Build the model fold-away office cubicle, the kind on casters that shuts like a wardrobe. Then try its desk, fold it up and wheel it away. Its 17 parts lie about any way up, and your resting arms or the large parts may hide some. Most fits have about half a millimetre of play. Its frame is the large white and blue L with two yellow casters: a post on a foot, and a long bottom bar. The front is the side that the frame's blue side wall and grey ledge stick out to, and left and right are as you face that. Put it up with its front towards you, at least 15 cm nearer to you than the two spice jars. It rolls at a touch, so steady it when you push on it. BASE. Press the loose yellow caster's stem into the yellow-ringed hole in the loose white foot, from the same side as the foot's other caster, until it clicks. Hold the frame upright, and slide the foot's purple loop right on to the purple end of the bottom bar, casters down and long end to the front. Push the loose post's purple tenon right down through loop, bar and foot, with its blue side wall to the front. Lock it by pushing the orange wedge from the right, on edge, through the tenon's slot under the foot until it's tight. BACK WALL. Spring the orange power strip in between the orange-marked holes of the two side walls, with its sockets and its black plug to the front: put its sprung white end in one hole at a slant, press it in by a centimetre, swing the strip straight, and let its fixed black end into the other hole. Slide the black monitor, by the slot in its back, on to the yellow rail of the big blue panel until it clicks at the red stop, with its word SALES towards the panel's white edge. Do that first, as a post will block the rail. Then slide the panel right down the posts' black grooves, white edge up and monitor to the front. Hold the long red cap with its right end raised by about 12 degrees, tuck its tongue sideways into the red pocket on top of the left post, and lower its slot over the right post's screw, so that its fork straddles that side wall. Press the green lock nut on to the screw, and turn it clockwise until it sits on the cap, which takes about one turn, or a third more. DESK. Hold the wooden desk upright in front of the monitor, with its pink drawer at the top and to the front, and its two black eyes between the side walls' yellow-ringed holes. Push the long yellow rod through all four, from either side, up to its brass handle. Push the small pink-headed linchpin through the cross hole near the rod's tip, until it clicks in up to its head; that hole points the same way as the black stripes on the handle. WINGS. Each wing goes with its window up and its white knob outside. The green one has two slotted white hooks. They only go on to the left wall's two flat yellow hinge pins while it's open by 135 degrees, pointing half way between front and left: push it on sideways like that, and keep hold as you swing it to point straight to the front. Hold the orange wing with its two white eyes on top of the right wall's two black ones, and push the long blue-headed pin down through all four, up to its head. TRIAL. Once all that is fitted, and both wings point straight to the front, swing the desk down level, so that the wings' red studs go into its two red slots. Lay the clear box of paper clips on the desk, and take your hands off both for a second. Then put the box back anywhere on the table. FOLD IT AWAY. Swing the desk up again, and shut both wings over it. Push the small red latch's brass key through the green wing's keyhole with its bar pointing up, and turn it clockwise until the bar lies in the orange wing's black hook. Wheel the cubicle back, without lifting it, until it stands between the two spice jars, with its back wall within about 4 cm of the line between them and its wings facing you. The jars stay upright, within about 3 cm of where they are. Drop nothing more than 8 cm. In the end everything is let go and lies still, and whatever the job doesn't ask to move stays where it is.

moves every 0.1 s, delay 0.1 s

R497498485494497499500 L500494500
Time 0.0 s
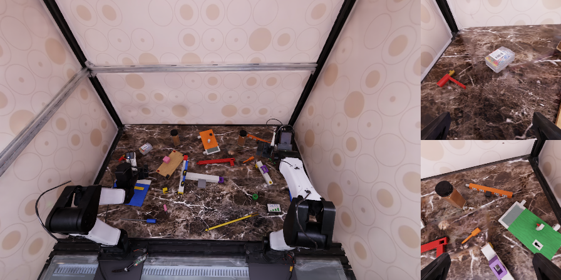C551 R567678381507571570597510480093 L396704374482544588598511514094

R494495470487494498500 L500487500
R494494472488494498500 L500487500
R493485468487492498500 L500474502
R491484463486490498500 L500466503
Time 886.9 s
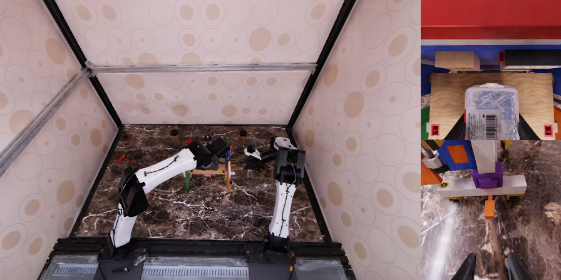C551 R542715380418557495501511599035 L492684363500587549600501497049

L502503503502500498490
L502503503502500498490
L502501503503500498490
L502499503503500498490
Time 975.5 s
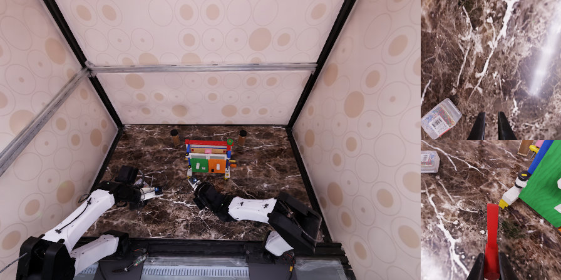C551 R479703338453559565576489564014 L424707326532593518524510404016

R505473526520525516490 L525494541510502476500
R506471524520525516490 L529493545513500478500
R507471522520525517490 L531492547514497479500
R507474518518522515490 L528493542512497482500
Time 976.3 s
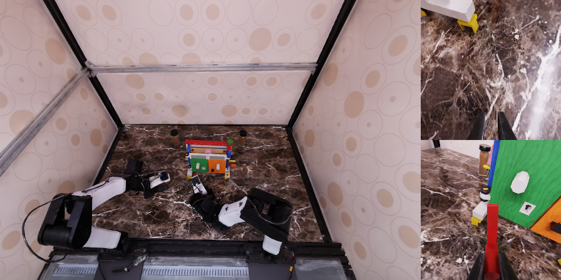C551 R481704346474536589593484534014 L439712345558577526533507406016

R510473514518523517490 L543492526507498478500
R509474513518523517490 L546492523507499477500
R508473512517522517490 L544491518506500478500
R508472511516520517490 L538488515506500479500
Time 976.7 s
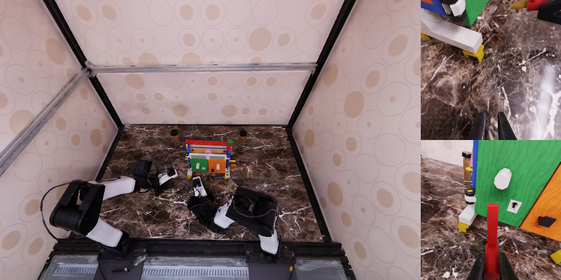C551 R482704348486526596597485519014 L451714350568567528537500407016

R508473509515519517490 L534485512506501481500
R508475507513517515490 L528485509506502483500
R507477506512515514490 L524486507506502485500
R507478504510513513490 L520487505506502488500
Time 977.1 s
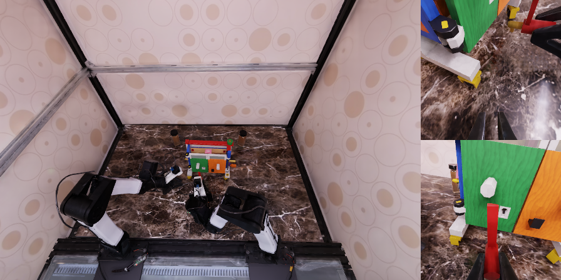C551 R483703351495517598599490507014 L459713353576558529538495408017

R506480506509511511490 L514489502506503491500
R506481508508509510490 L509489502506503493500
R505483510507508509490 L506490501506503494500
R506483511507508508490 L505492500505503495500
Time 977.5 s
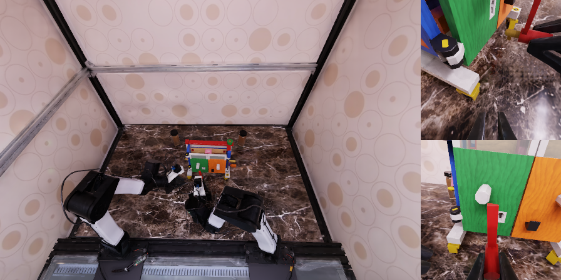C551 R483702351497514599600493504014 L461712353578555530539494408017

R507484511506508508490 L504493499505503496500
R507484509506508508490 L504494499505503496500
R506485507505507508490 L503494499505503497500
R505485505505506508490 L503495501504502497500
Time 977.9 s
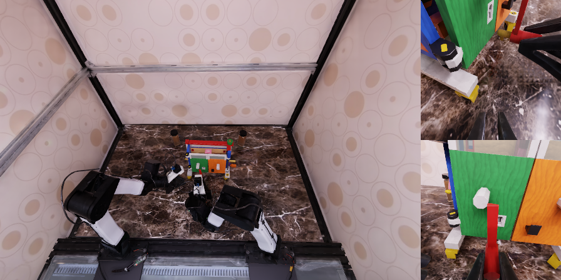C551 R483702353499513599600493502014 L462712353580552529537495407017

R506485505505506507490 L502496502503501498500
R506486504505506507490 L501498501
R506486504505506507490
R506488504504506507490
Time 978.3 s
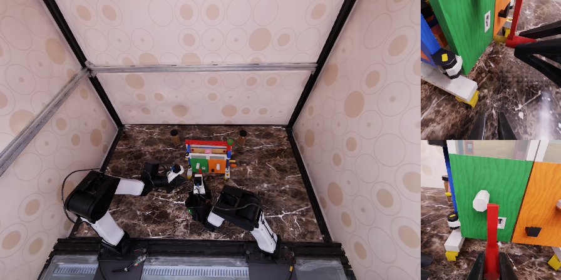C551 R484700354500511599600495501015 L462711353582549530536497407017

R505491503503505505490
R503495501502503503490
R502497500
hold
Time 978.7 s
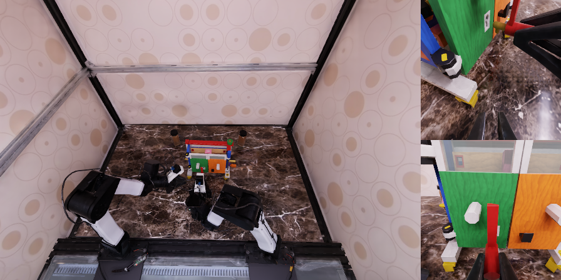C551 R485698355504508600600500496015 L462711353582549530536497407017

hold
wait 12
R500501501
R501500502
R502500503
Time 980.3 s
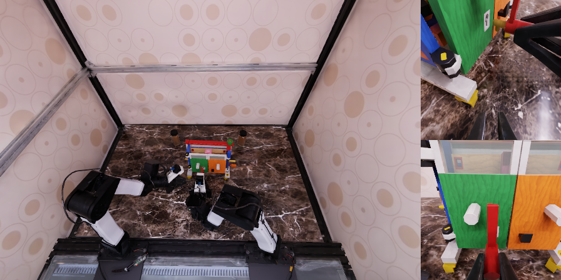C551 R485698355503508600600500497015 L462711353582550530536496407017

R502500504
R502500505
R502500505
R501500504
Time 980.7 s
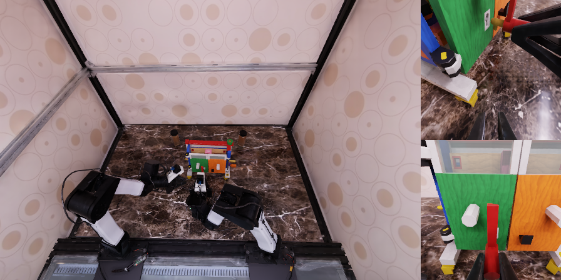C551 R485698356503508600600500497015 L462711353581550530536496407017

R500499503
hold
hold
hold
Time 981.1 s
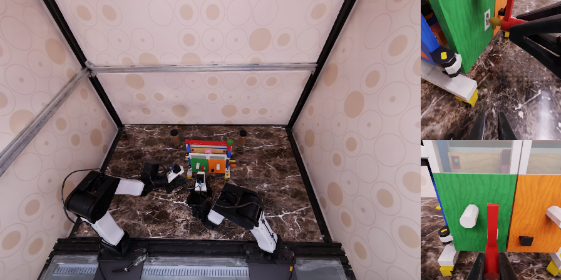C551 R485698356503508600600500497014 L462711353581550530536496407017

hold
hold
hold
hold
hold
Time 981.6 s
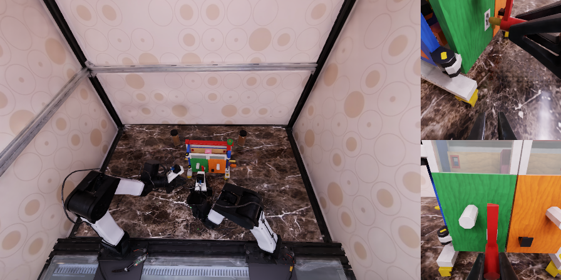C551 R485698357504508600600499496015 L462711353581550530536496407017

hold
R500498501
R500498501
R500498501
R500498501
R500498501
R500498501
R500498501
hold
R500498500
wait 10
R500498500
R500497501
R500498502
R500499503
R500500503
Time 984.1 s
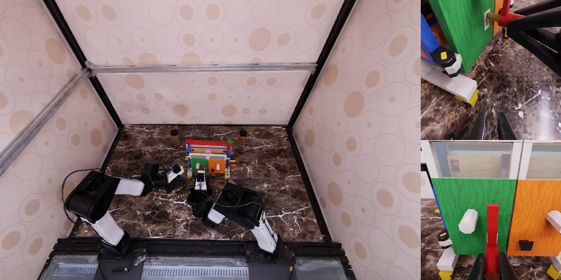C551 R485697357503508600600500497014 L462711353581550530536496407017

R500500504
R500500504
R500500505
R500500505
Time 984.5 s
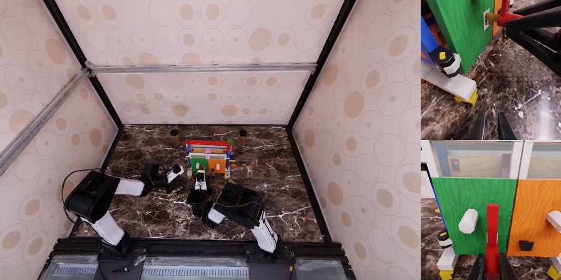C551 R485697357503508600600500497014 L462711353581550530536496407017

R501499506
R501499505
R501499504
R501499503
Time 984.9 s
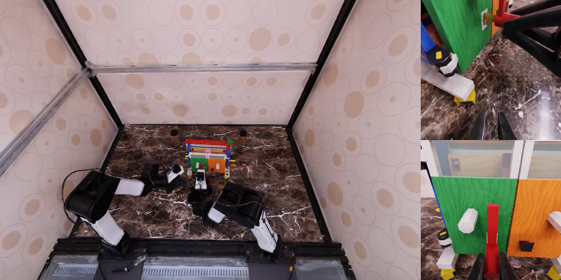C551 R485697358502509600600499498014 L462711353581550530536496407017

R501499503
R501499503
R501499503
R501500502
hold
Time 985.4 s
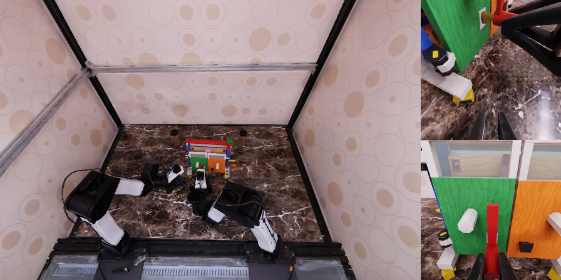C551 R485697359503508600600499497015 L462711353581550530536496407017

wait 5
R501502500
R501503500
R501503500
R501504500
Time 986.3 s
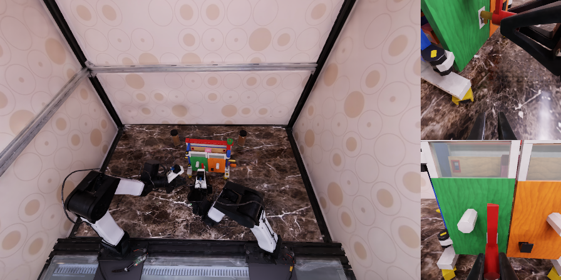C551 R485697359503508600600500497015 L462711353581550530536496407017

R501503499
R501503499
R501503499
R501503499
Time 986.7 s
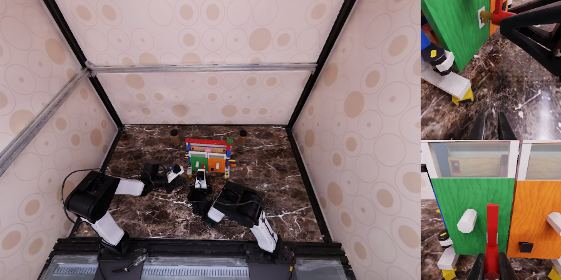C551 R485697359503508600600501497015 L462711353581550530536496407017

R501503499
R501503500
R500503499
R500503499
R500502499
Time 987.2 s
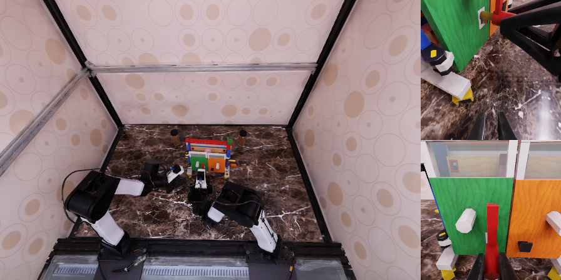C551 R486697359504508600600500496014 L462711353581550530536496407017

R500502499
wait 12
R499502500
hold
R498501500
R498501500
R498500500
R498500500
R498500500
R498500500
hold
hold
hold
hold
hold
R498499499 L494496498500500500521
R498499498 L488493497500500500521
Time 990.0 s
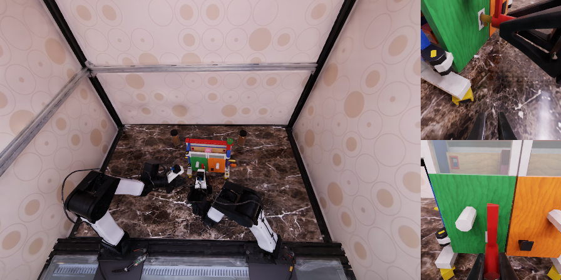C551 R485698359504508600600499496015 L462711353581550530536496407027

R499498497 L487479496500500500511
R498497495 L488468496
R499498496 L493474495
R499497496 L497470498
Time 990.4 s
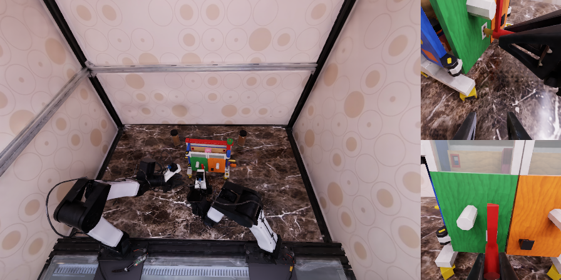C551 R485698359504509600600498496014 L459702352581549532537499407037

R499496498 L498469500497502501500
R499496498 L498460501497502501500
R499496498 L498466502
R499496498 L498468501497502500500
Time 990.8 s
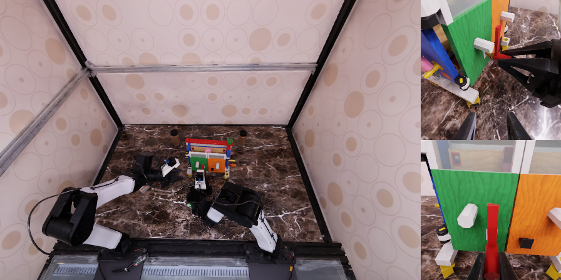C551 R485698359504509600600497496015 L460690354581549532536501407037

R499496498 L498471500495502501500
R499496499 L499462503496503501500
R500496499 L499466503498502500500
R500496500 L500466505498504500500
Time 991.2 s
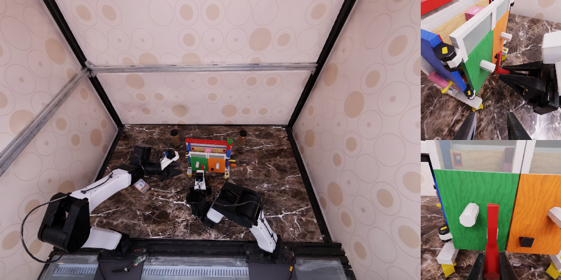C551 R485698358504509600600498496015 L460679356581550530535500406037

R500496500 L501469507497506501500
R500496500 L503465512497507502500
R500497500 L506469519497509502500
R500497500 L507477521495511503500
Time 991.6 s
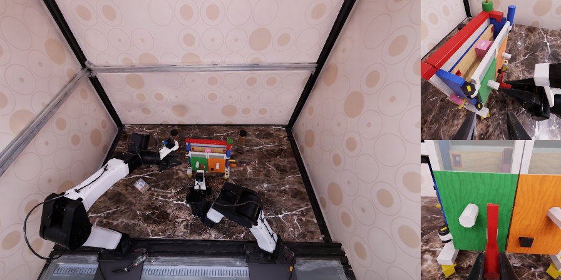C551 R485698358504509600600498496015 L462666360582550527530503405037

R500497500 L507483521495512503500
R500498500 L508487524495513502500
L509489525495515502500
L508494520495513501500
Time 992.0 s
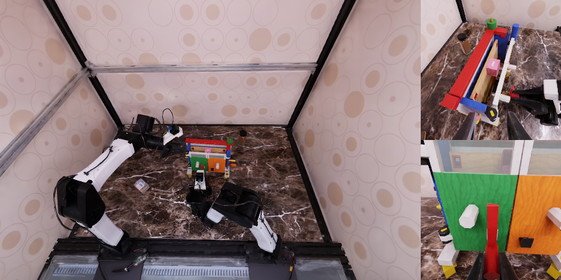C551 R485698358504508600600499496014 L466658371583552518519504402037

L507501518495514500500
L505506513494514499500
L505505516495514498500
L504507512495512498500
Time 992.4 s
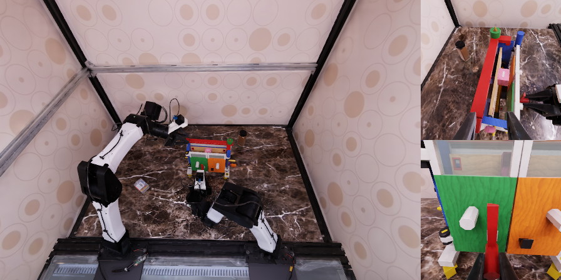C551 R485697358504508600600499496015 L470656380584553508507505400037

L501507503494509498500
L501508498494508498500
L502509498495507497500
L504510501496506497500
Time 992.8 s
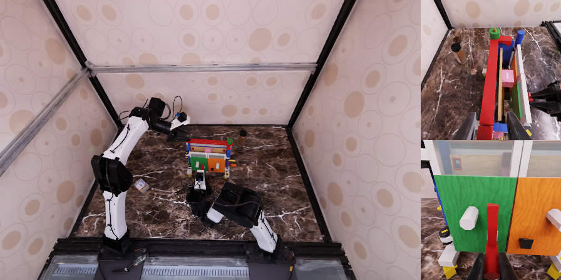C551 R485697358504508600600499496014 L472657382585553501499504400037

L504513502495505497500
L505511503495505497500
L506510503496505497500
L506510502496505497500
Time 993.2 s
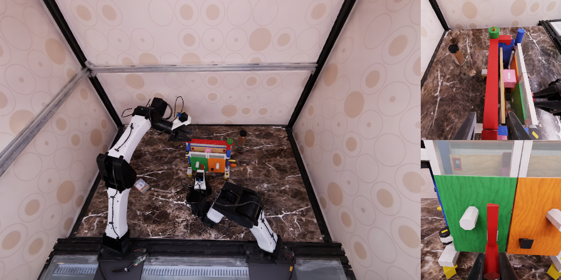C551 R485697358504508600600499496015 L473659384585552498496504400037

L504509499495504497500
L503508498495503497500
L502506497495503498500
L502505497496502498500
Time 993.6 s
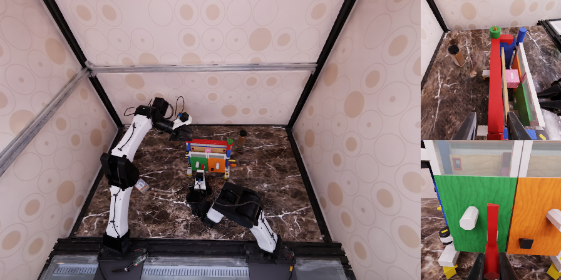C551 R485697358504508600600499496015 L473660385585552497494504400037

L502506498496502498500
L502507497495502498500
L502507497495502498500
L501507499496501499500
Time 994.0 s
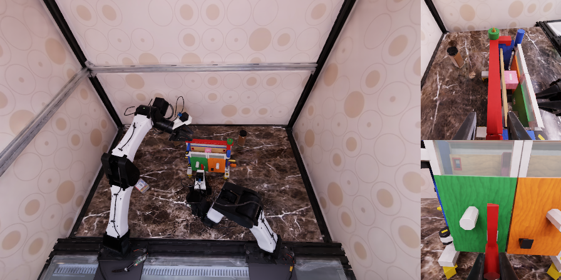C551 R485697358504508600600499496014 L474661384586551494493502400037

L500502500
L500497500
L500496500
L500497501
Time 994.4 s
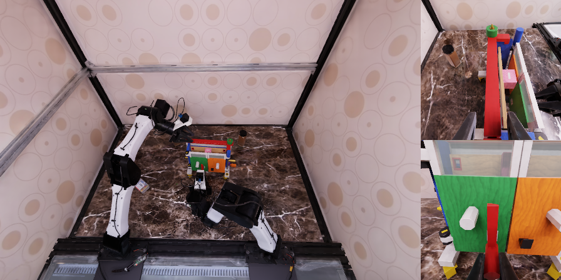C551 R485697358504508600600499496014 L474662384586550493492500400037

L500498501
hold
hold
hold
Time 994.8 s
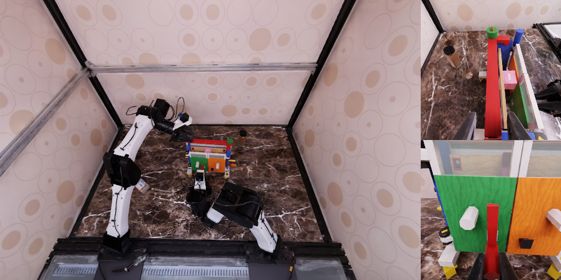C551 R485697358504508600600499496014 L474661384586550493492500400037

hold
L507504499
L513508498501500501500
L514508497
L514501497503500501500
L511494500505499501500
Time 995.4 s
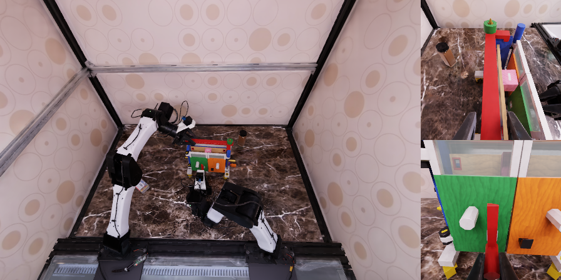C551 R485697358504508600600499496015 L478667383586550490490496401037

L508494501505498501500
L507494500505498501500
L506495499504498501500
L507494500505498501500
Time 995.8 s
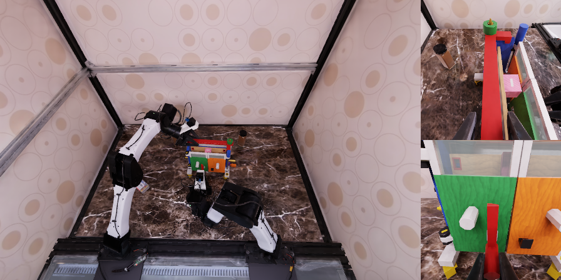C551 R485697358504508600600499496015 L481668383586550490490497401037

L507494500505498501500
L506495500504498502500
L503494500504498502500
L501494500504498502500
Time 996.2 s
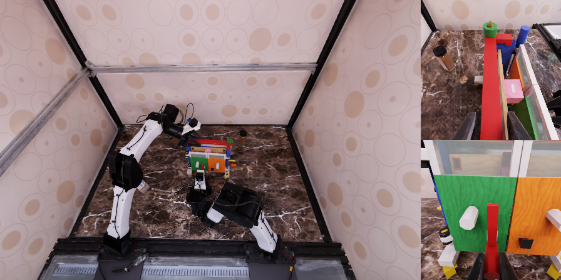C551 R485697358504508600600499496014 L483668383586549490490498400037

L499494501504498502500
L498494501504498502500
L498494500504498502500
L498494500504499502500
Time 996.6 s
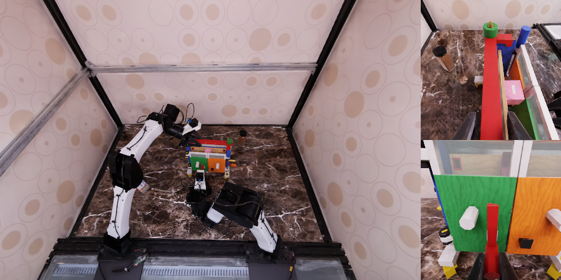C551 R485697358504508600600499496015 L483668383586550491491498400037

L499494500503499502500
L500494500
L500495500
L500494500
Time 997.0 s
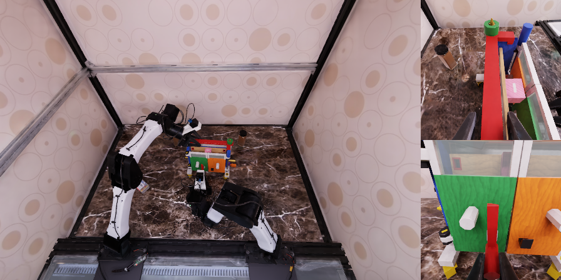C551 R485697358504508600600499496015 L483669383585552493492499400037

L500493500
L500495499
L500498499
hold
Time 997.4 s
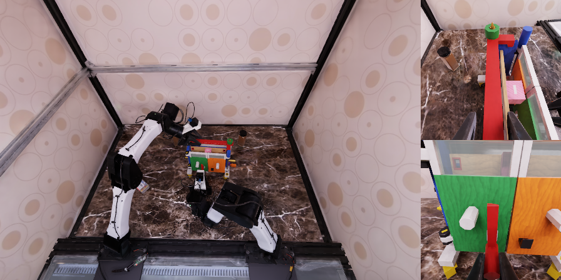C551 R485697358504508600600499496015 L483667383586551494492501400037

hold
hold
L500501500500500499463
L500501500500500499463
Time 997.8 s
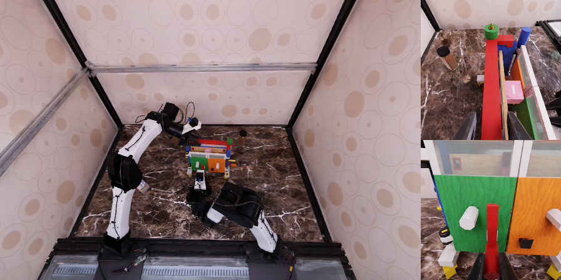C551 R485697358504508600600499496015 L483667383585552494492501400019

L500501500500500499481
L500501500500500499481
L500501500500500499481
hold
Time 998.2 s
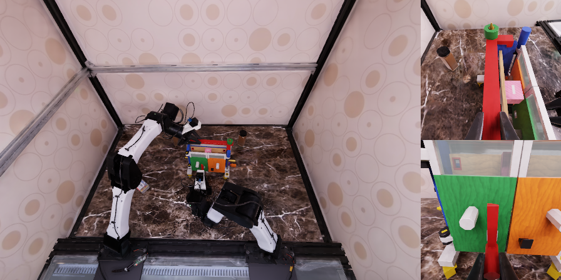C551 R485697358504508600600499496014 L483667383585552494492501400020

hold
hold
hold
hold
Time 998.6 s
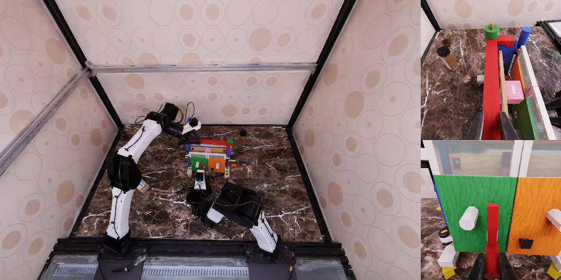C551 R485697358504508600600499496014 L483667383586552494492501400020

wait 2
R501500500500498500490 L500501501499499500490
L499501501499498500490
R501500501500496500490 L498501502500496500490
R500497502501496501490 L498501502500496500490
R500497502501495501490 L498501503500495500490
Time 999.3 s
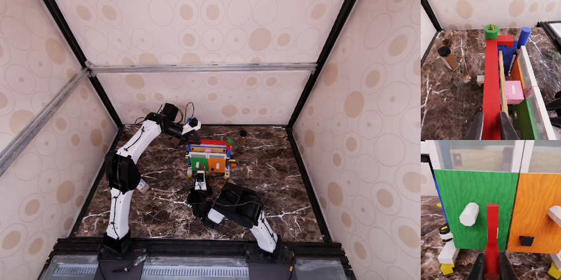C551 R485698357501509600600499499014 L483667382586551495494501400020

R501497503501495501490 L498501504500495501490
R502496504501496501490 L497501504500495501490
R502496504501496501490 L497501504500495501490
R501495504501497501490 L497501503500495502490
